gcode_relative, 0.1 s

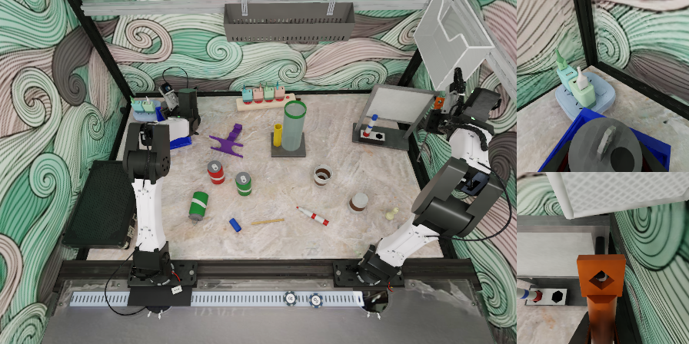R 428 -534 204, 76 -14 -64, -19 -98 -1, 18. L 594 367 89, 65 67 -36, 70 -71 -6, 52. Camera -157 2 876, 51 2 -86, 0 -100 -2

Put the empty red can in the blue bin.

T1 G91 G1 X0.0 Y0.0 Z0.0 A0.0 B0.0 C0.0 S13.3
T2 G91 G1 X0.0 Y0.0 Z0.0 A0.0 B0.0 C0.0 S50.0
